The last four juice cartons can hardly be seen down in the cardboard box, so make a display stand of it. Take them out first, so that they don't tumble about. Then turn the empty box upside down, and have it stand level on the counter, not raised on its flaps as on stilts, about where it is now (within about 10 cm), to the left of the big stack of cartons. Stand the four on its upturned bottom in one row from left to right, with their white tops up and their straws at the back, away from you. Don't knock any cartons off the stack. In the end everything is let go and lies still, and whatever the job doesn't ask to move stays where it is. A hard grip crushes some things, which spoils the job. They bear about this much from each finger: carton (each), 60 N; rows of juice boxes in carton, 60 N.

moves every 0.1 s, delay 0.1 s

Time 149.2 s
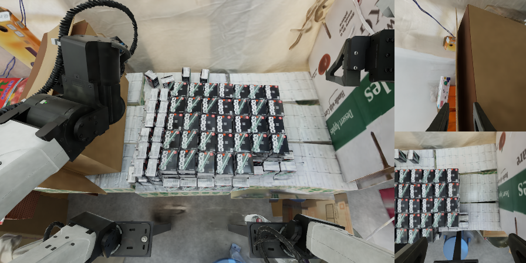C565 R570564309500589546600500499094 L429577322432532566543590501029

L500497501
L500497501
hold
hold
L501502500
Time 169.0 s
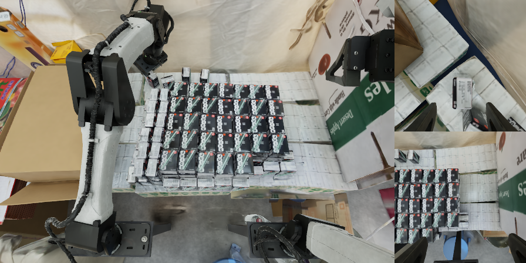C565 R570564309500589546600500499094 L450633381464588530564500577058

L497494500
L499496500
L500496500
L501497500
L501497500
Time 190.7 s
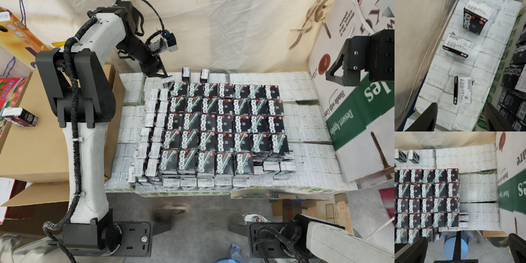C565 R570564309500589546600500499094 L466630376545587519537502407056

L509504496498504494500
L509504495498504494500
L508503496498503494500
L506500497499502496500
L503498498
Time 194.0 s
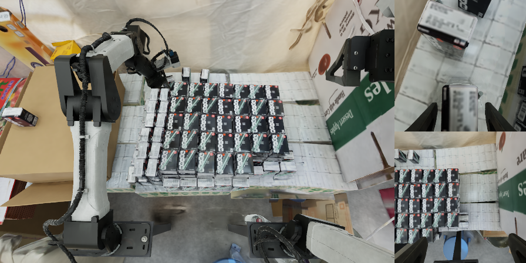C565 R570564309500589546600500499094 L467649375546587515535498406056

L502498501
L502498501
L501498501
L501498501
L500498501
L500498501
L501498501
L500498501
L500498501
L501498501
hold
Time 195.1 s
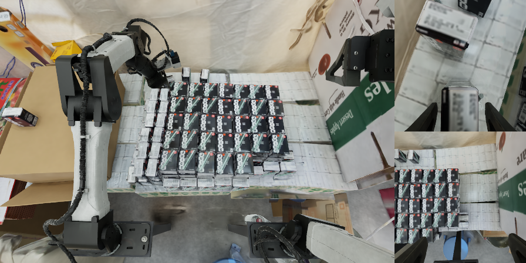C565 R570564309500589546600500499094 L468648376546587516534499406056

hold
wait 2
L500500500500500500495
L500500500500500500495
L500499500500499500490
L500499500500499500490
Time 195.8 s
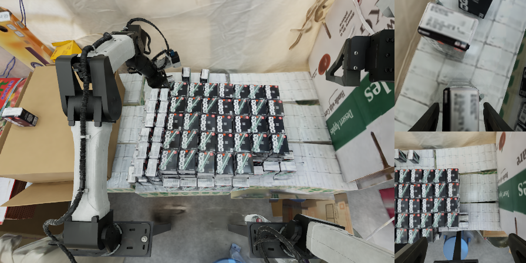C565 R570564309500589546600500499094 L468648376546587516534499406049

L500500499500500500490
L500500499500500500490
L500500499500500500490
L500500499500500500490
L500500499499500500490
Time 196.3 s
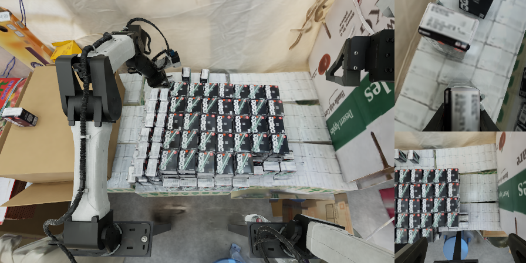C565 R570564309500589546600500499094 L468648376546587516535499406033

L500500499499500500495
L500500499500500500495
L500500500500500500495
L500500499500500500505
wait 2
L500492499
L500484499
L500465499
L500446500
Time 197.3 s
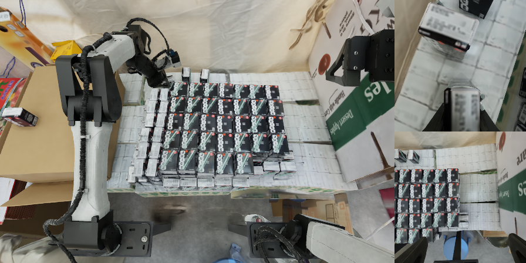C565 R570564309500589546600500499094 L468648375546587515535498406033

L500425502501493500500
L500413503502486500500
L499429499501487500500
L498422500503483500500
L496417502505479500500
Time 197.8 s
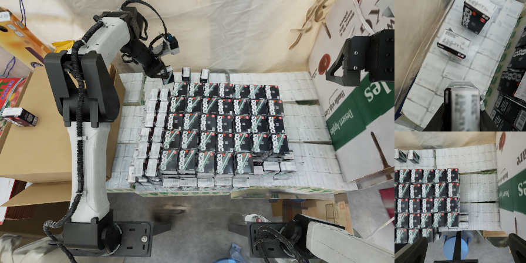C565 R570564309500589546600500499094 L468631375544588517545495411033

L495430502505483500500
L490433497505480500500
L484440492503478501500
L476446486502474501500
L471444488505472501500
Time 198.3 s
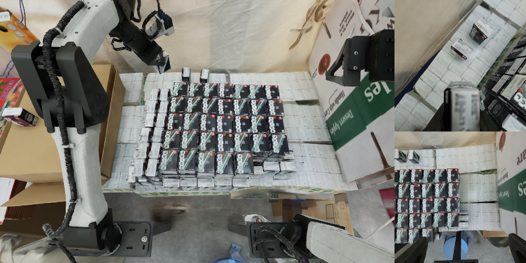C565 R570564309500589546600500499094 L466615372538589525565493424033

L466446487507470501500
L460448491509469502500
L455453493510468502500
L454457493510469502500
L454461491510469502500
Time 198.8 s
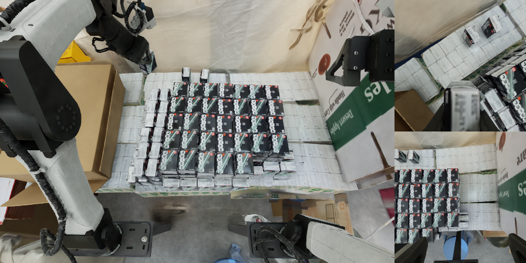C565 R570564309500589546600500499094 L455605362526591533587493451033

L455462490510469503500
L455463490511469503500
L454464490511469504500
L453467489511469504500
L453469488511469504500
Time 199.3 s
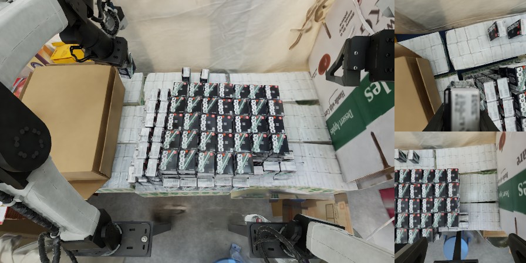C565 R570564309500589546600500499094 L443601354512591538598495480033

L453472487510469504500
L453473487510469505500
L452475487510469505500
L452476485510469505500
L451476484510469505500
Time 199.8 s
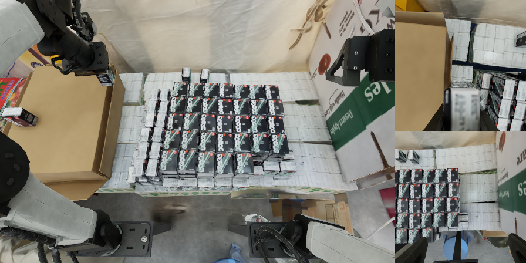C565 R570564309500589546600500499094 L428601345496592539598497518033

L451476484510469506500
L452476484510469507500
L452476483510469507500
L452477482510469507500
L451477481509469507500
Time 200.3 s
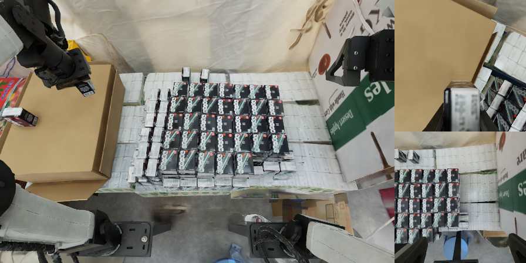C565 R570564309500589546600500499094 L414601336481592534586499551033

L451477480509469507500
L452478479508469508500
L453479476507469508500
L453480474506469508500
L455481472505469507500
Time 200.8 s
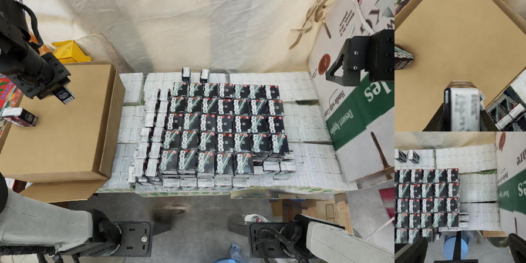C565 R570564309500589546600500499094 L399600329468591527564499577033

L456483471504468507500
L461485472503469507500
L463487475502469507500
L468491480502469507500
L471495484501468507500
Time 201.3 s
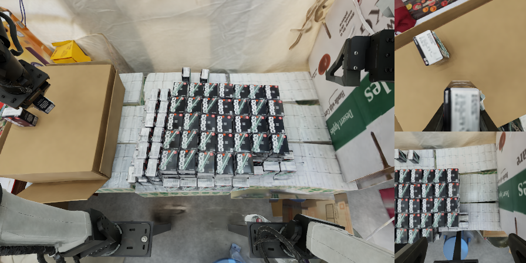C565 R570564309500589546600500499094 L388601320459590515533499594033

L477500490501468507500
L481503492500468507500
L484507493501474507500
L486508494501481508500
L488507495501487508500
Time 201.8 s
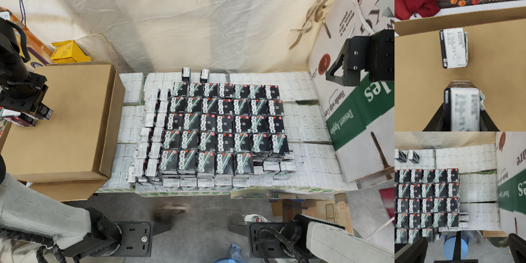C565 R570564309500589546600500499094 L385607319457590501502500600033

L489505495500491507500
L489507497499494507500
L489506499500496507500
L489506499500497508500
L489505499500498507500
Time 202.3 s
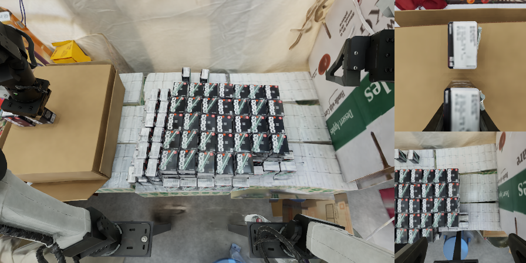C565 R570564309500589546600500499094 L385612317457590498496500600033

L489504500500498507500
L489503501500498507500
L489504500499498507500
L489502499499498507500
L489499499499498507500
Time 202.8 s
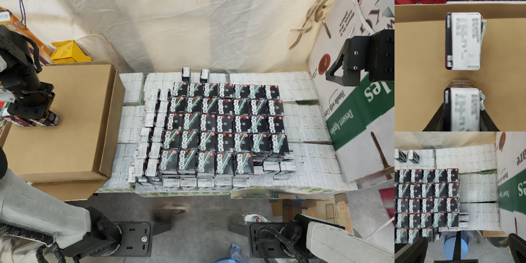C565 R570564309500589546600500499094 L385615318457590498496500600033

L490498499499498507500
L490498499499498507500
L490498498499498507500
L490498498499498507500
L491497498499498506500
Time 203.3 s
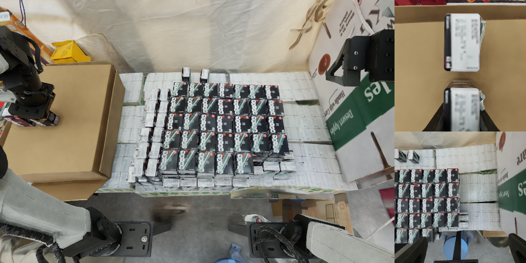C565 R570564309500589546600500499094 L384615318455589498495500600033

L493497498499499504500
L496497499
L498498499
L499498499
hold
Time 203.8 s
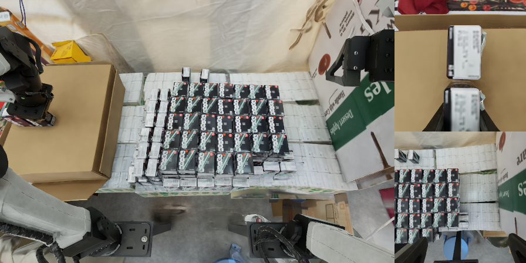C565 R570564309500589546600500499094 L382615317451587497494500600033

hold
hold
L500499500500500500524
L501499500500500500524
L501498500500500499515
L500497500
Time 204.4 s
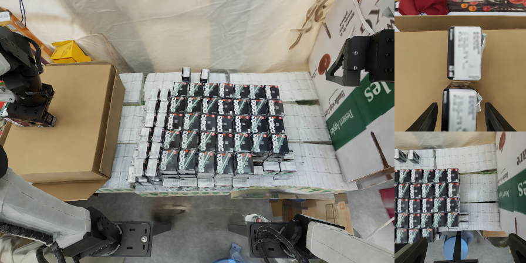C565 R570564309500589546600500499094 L382614317451587497494501600056

L500488500
L501480501
L501465502501506499500
L502454501501511499500
L512457505500518498500
L522460510501524498500
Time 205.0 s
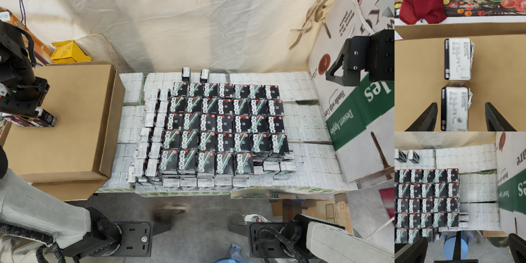C565 R570564309500589546600500499094 L382607319450587500501501600056

L534472517501524497500
L543482523500524497500
L547488527500522497500
L535489519501516497500
L532489518502513497500
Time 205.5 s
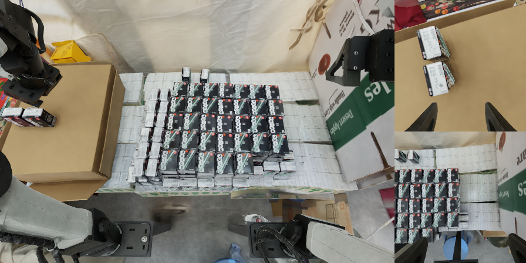C565 R570564309500589546600500499094 L395602327452587511527503596056

L534489520502513497500
L539489525502514497500
L535490522502513497500
L534494522501513496500
L535499522500513496500
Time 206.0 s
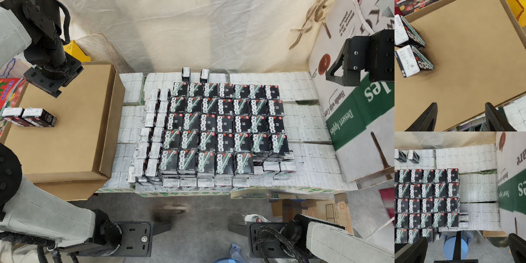C565 R570564309500589546600500499094 L406600334454587520541501591056

L540500526499514496500
L535501522499512496500
L535501522499513496500
L536501522498513496500
L541500526498515497500
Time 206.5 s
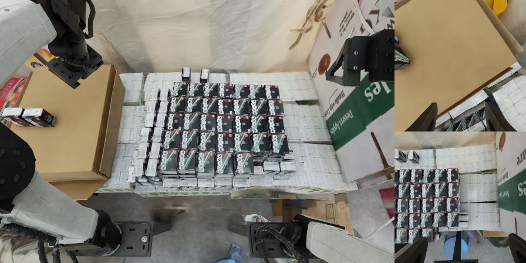C565 R570564309500589546600500499094 L417600342457587526553501585056

L536501521498513497500
L536502519498513496500
L536502520498513496500
L541501525499515496500
L536502520498513497500
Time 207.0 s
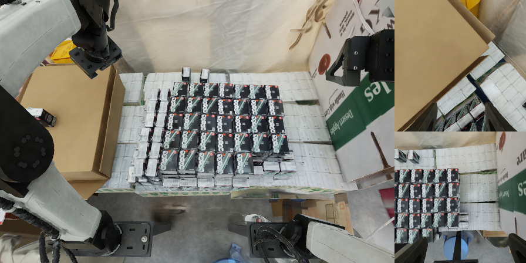C565 R570564309500589546600500499094 L430600351462587532565500576056

L537504519498513497500
L537504520499513497500
L541504524499515497500
L537504520499513496500
L537504521500514496500
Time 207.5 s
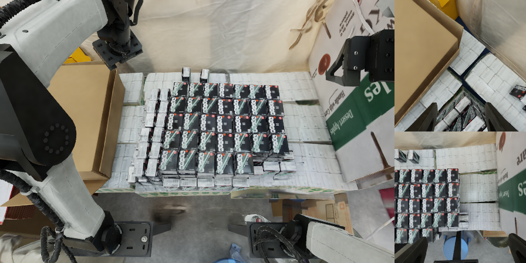C565 R570564309500589546600500499094 L444601360467587537576500565056

L538505522501514496500
L543506527502516497500
L539505524502514496500
L540505525503514496500
L540504528504514496500
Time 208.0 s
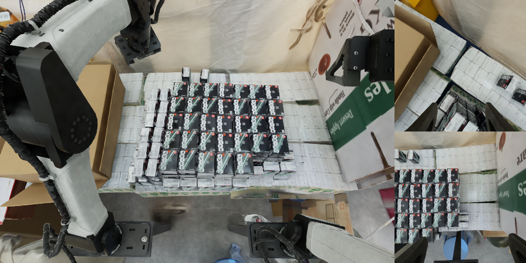C565 R570564309500589546600500499094 L455604366473587541584501554056

L544503533506516496500
L540504527505514496500
L541505526505515495500
L542504528505515495500
L546504534506517495500
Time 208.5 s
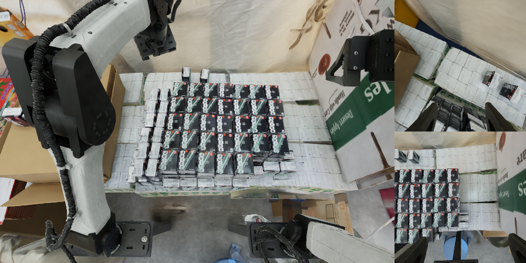C565 R570564309500589546600500499094 L466606374480586548591498541056

L541504528505514495500
L541511524503516496500
L540515524501518497500
L542518527501520497500
L536530520497522498500
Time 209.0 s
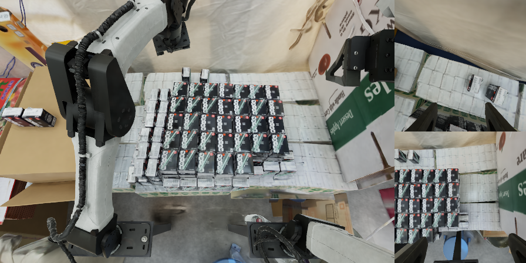C565 R570564309500589546600500499094 L478610384489584553597497526056

L527537510493522500500
L520537505491520500500
L516524504494515499500
L512520500495511498500
L510517498496509498500
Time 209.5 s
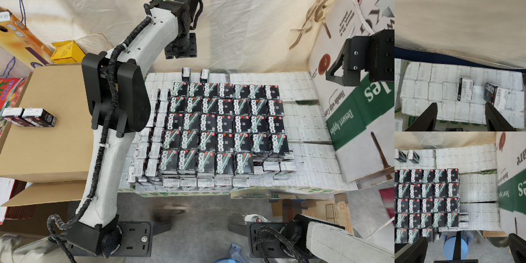C565 R570564309500589546600500499094 L483622386494587548600501509056

L509519499497507498500
L509523499496507497500
L509524499497506497500
L509522501498505497500
L509522502498505497500
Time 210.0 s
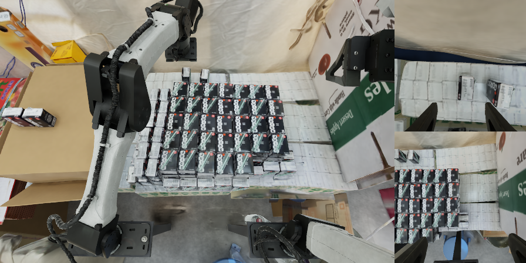C565 R570564309500589546600500499094 L484626385495589546600503505056

L509518503499505496500
L509519503499505496500
L509519502498504496500
L508515503498504496500
L508512503499503496500
